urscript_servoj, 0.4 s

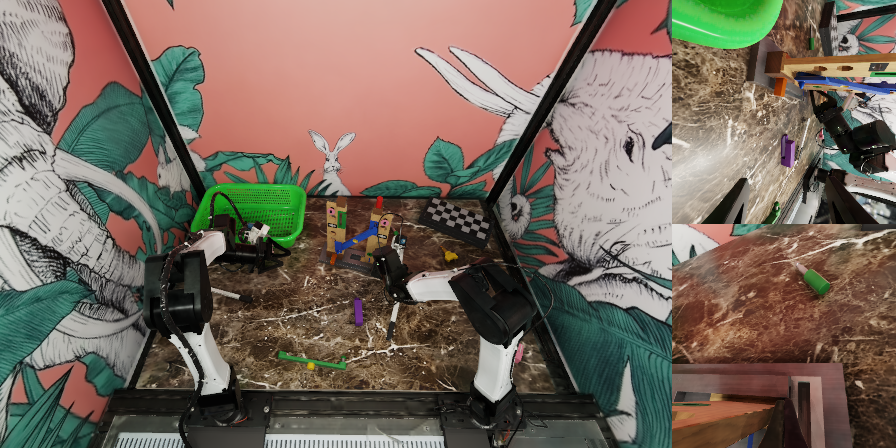R joints 35 110 51 16 26 42, 416 -110 44, 79 0 -62, -20 -94 -26, 0. L joints 9 107 69 -43 62 -6, 372 209 129, 19 -86 -47, 3 -47 88, 55. Camera -122 54 879, 64 0 -77, 1 -100 1
servoj([0.6138, 1.9254, 0.8984, 0.2758, 0.4547, 0.7294]) # right
rq_move(255) # right
servoj([0.1511, 1.8732, 1.2089, -0.7418, 1.0734, -0.1123]) # left
rq_move(105) # left

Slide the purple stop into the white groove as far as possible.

servoj([0.6637, 1.7578, 0.8042, 0.1931, 0.4877, 0.7667]) # right
rq_move(103) # left
